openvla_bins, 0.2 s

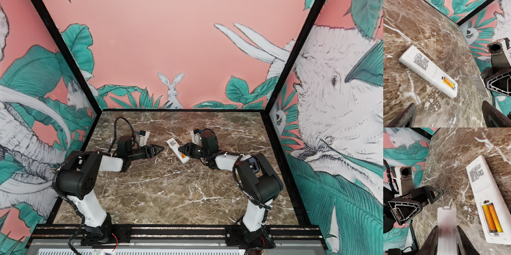R -53 115 904, -83 -1 56, 52 34 78, 24. L -170 116 930, 84 -14 52, 49 -20 -85, 83. Camera 880, 0 -63 -77

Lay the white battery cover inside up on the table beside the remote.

128 130 125 118 114 144 54 131 132 117 114 138 107 236
